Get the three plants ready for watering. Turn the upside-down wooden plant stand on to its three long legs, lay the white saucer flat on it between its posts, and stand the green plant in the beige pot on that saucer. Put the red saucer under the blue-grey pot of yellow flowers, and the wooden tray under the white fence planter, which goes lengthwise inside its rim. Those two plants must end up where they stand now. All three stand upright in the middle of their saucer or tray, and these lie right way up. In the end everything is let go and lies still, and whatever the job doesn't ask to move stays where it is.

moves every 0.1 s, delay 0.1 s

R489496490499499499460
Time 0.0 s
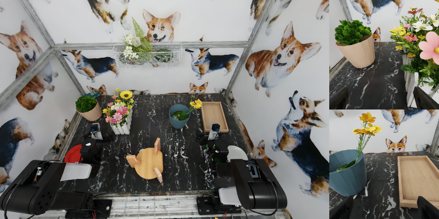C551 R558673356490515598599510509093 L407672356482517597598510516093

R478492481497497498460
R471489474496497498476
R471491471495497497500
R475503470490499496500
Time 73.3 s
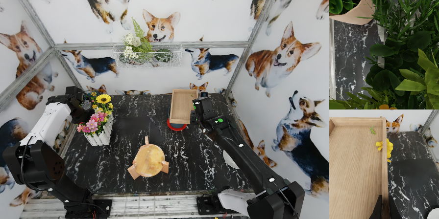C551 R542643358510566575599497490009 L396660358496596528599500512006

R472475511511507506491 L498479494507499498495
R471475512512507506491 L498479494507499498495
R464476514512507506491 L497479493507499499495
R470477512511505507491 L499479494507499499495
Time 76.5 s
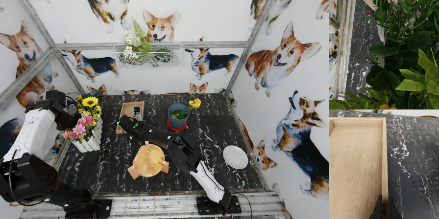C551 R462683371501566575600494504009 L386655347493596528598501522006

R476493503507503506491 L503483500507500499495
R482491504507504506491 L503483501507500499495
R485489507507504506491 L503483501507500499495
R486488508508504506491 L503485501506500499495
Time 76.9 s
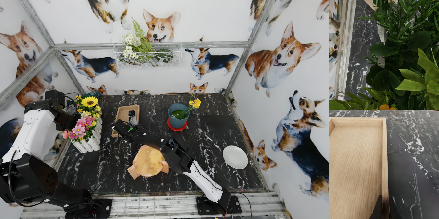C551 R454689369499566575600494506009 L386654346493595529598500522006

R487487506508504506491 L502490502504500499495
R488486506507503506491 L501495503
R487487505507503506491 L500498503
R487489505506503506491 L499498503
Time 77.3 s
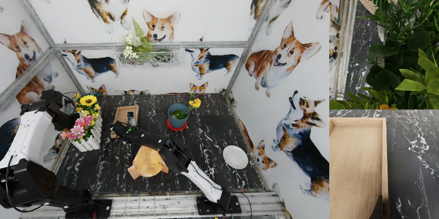C551 R452691370499565576600494506009 L387652346494594533598499521006

R487490505506502505491 L498498503
R488491504506502505491 L498499502
R490490504505502504491
R492489504505502504491 L500502501
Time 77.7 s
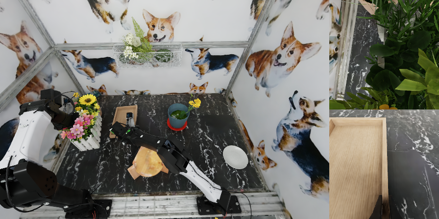C551 R450692370498564577600496506009 L386651346494594534598499522006

R493488504504502504491 L500502501
R495487503504502503491 L500502501
R495487503504502503491 L500502501
R495487503504502503491
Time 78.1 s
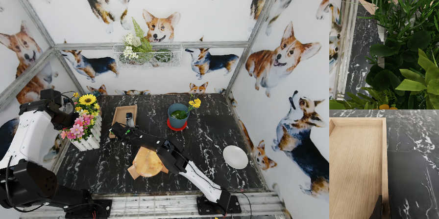C551 R450693370498564577600496506009 L386651346494594534598499522006

R496487503504502503491
R497488503504502503491
R499489504504502503491
R499490504503502503491
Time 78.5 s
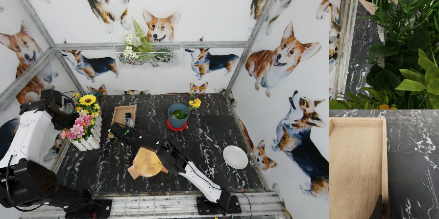C551 R449692370498563577600496506009 L386651346494594533598498522006

R499491504503502503491
R499492503502501503491
R498493503
R499495502
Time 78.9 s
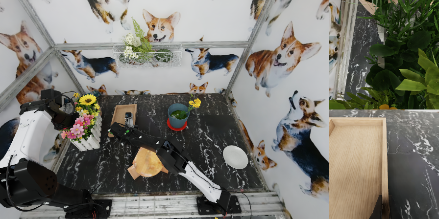C551 R449691370499562579600497504009 L386651346494594533598498522006

R499496501
R500496501
R501497500
R501497500
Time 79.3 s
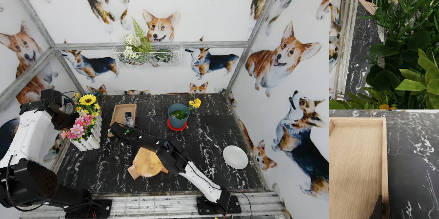C551 R448690371498561579600498504009 L386651346494594533598498522006

R501497500
R501497500
R501497500
R501497500
R501498500
R500497499
R500498499
R500498499
R501498500
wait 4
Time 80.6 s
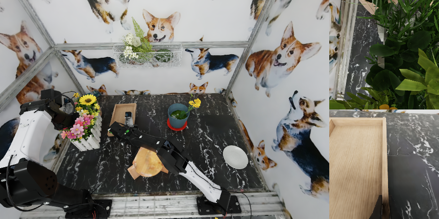C551 R448689371498561579600499504009 L386651346494594533598498522006

R500502499
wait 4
R499505500
R499510500501500501491
R499513500
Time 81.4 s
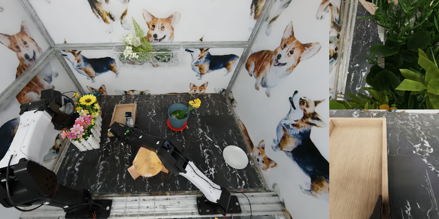C551 R448690370498561579600499504009 L386651346494594533598498522006

R499513500501500502491
R497509501502500503491
R496508502502500503491
R496504502502500503491
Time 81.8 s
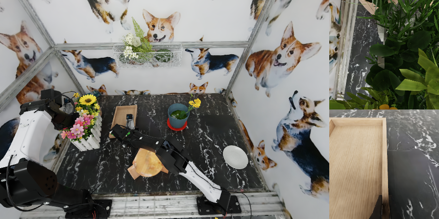C551 R449695370498561579600499504009 L386651346494594533598498522006

R496503502502500503491
R497505501
R498505501
R498503501
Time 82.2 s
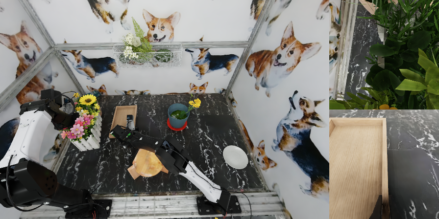C551 R449696370497560580600501504009 L386651346494594533598498522006

R498502501
R498502501
R499503500
R500503500
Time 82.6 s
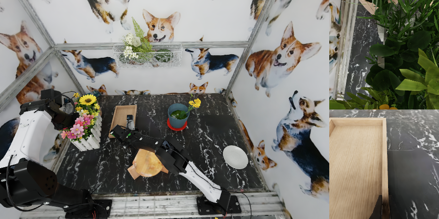C551 R448695370496559580600502504009 L386651346494594533598498522006

R500503500
R501503500
R501503500
R501503500
R501503500
R501503500
R501503500
R500503500499500499515
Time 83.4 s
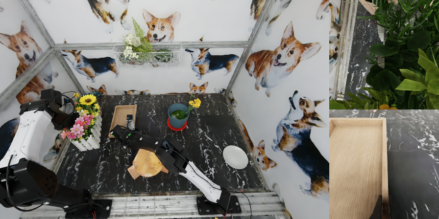C551 R448695370496559580600502504009 L386651346494594533598498522006

R501503500499500499515
R501503500499500499513
R502505498
R502505498498500497500
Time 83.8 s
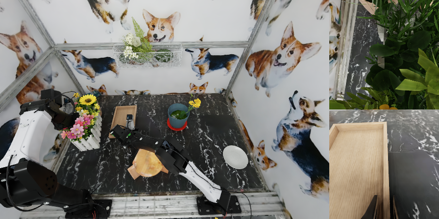C551 R447695371495558581600504504023 L386651346494594533598498522006

R502505498498500497500
R503505498498500497500
R503508498498500497500
R504497492498500497500
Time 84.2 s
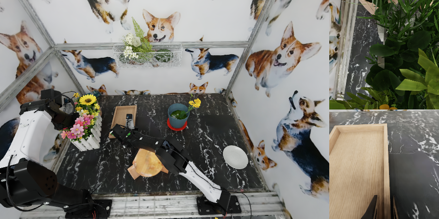C551 R447694371495558581600503504023 L386651346494594533598498522006

R503485486
R504469485498500498500
R504453484497500498500
R503447487498500499500
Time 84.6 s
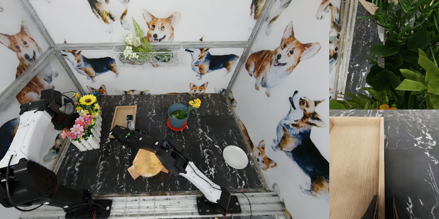C551 R450694368499562579600498503023 L386651346494594533598498522006

R510444495497500499500 L507501507500501500495
R520450499494500496500 L514502513501503500495
R528456503492500493500 L519504519501504500495
R536463501490500492500 L521504521500504499495
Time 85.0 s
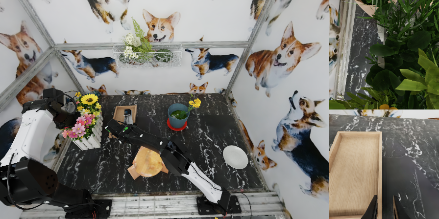C551 R451679367500563578600497503023 L388652348494594533598499519006

R544469498489500491500 L518503522500503499495
R547474494488499490500 L517502522501502499495
R546478488488498490500 L516502520501502499495
R546485482488498490500 L516502519
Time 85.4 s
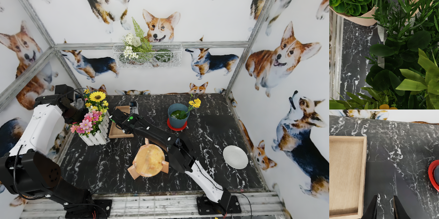C551 R463669369508569572599490499023 L395653356497594534599498513006

R547491479488498490500 L516502520500502499495
R532496483490498493500 L510502513
R532498483491498493500 L510502513
R534500481490498493500 L511502512500500499495
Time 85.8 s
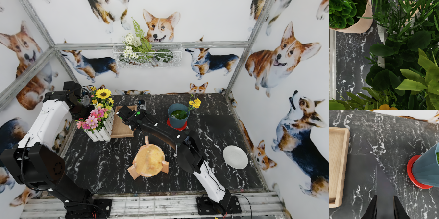C551 R476665366515573566598481499023 L399653362499594534599498510006

R543501477489499491500 L514502517500501499495
R532496483492499494500 L511502511
R532496483492499495500 L510503511499501499495
R535500481491500494500 L510503511
